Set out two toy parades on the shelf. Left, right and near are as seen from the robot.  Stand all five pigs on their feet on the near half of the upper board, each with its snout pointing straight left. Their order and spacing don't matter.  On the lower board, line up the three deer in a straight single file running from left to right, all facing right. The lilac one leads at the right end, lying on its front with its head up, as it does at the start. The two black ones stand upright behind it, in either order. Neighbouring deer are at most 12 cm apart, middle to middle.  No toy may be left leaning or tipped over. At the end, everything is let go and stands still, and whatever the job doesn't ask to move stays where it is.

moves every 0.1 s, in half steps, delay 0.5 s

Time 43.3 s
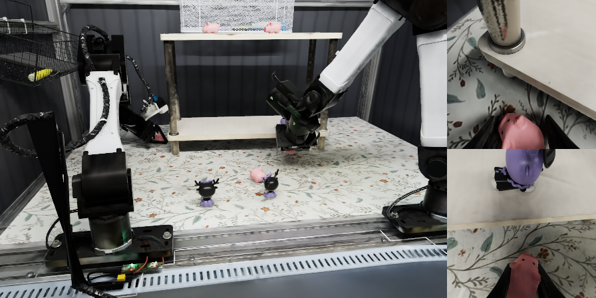C521 R549581456504571570600495500029 L447585496564564543557498418055

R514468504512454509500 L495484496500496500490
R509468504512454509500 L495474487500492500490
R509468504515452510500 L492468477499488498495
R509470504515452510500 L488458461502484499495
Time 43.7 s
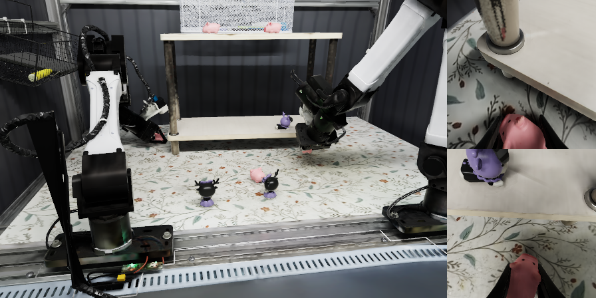C521 R560581455493573568599496514029 L447585496564564543557499418042

R509470504516452509500 L482450455504480500495
R505470504518452508500 L474444446508478502505
R502468503518452508500 L464438447514476504500
R490466506518460508500 L461440476517480506500
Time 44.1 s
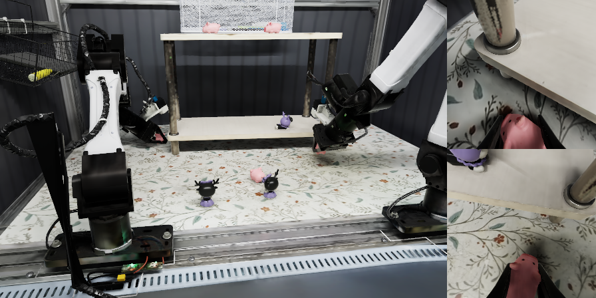C521 R569581454483575564596498529029 L448584494565563543558497418041

R490466506518460508500 L462442477518480508500
R495470503516460507500 L466448468518478508500
R495472503516466507500 L473458464513480507500
R501474502513466507500 L472454463514478508500
